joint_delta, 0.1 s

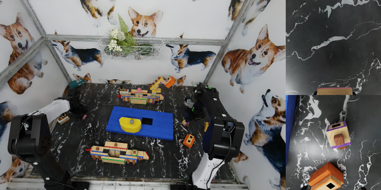R joints -10 110 95 -77 -3 -20, 352 -351 118, -4 4 -100, 21 -98 -5, 53. L joints 5 107 74 -40 -4 -64, 397 349 54, 27 9 -96, 91 -36 22, 31. Camera -49 -51 803, 65 0 -76, 2 -100 2

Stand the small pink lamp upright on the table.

R518557505575523347499 L533462449348691369469
